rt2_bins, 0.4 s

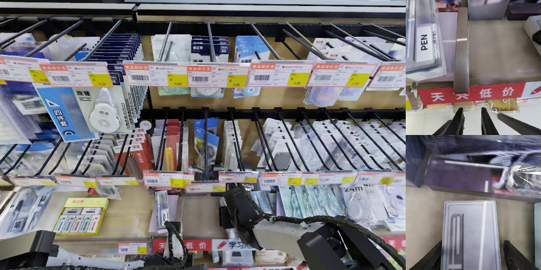R 275 -148 22, 63 3 -77, 7 -100 1, 70. L 148 36 51, 74 -10 -67, -10 -99 4, 22. Camera -94 -14 749, 72 -5 -69, -5 -100 1

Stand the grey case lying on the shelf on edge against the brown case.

0 128 128 128 128 129 128 123 136 127 125 126 129 125 250
